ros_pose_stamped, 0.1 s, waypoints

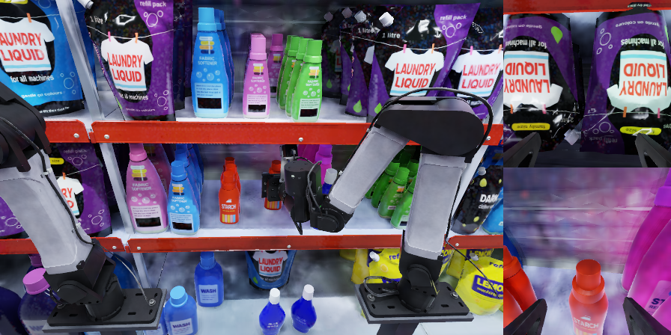R 296 -61 143, 98 14 -11, 14 -99 -2, 78. L 110 588 225, 83 -1 -56, 2 100 0, 92. Camera -326 40 519, 87 -3 -49, -3 -100 1
right_pose: {position: {x: 0.2955, y: -0.0615, z: 0.1430}, orientation: {x: -0.744, y: -0.046, z: -0.665, w: 0.053}}
right_gripper: {position: 0.0779}
left_pose: {position: {x: 0.1103, y: 0.5877, z: 0.2251}, orientation: {x: 0.009, y: 0.883, z: -0.003, w: 0.469}}
left_gripper: {position: 0.0920}

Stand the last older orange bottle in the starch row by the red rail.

right_pose: {position: {x: 0.3487, y: -0.0558, z: 0.1151}, orientation: {x: -0.760, y: -0.030, z: -0.649, w: -0.004}}
left_pose: {position: {x: 0.1104, y: 0.5875, z: 0.2254}, orientation: {x: 0.009, y: 0.883, z: -0.003, w: 0.470}}
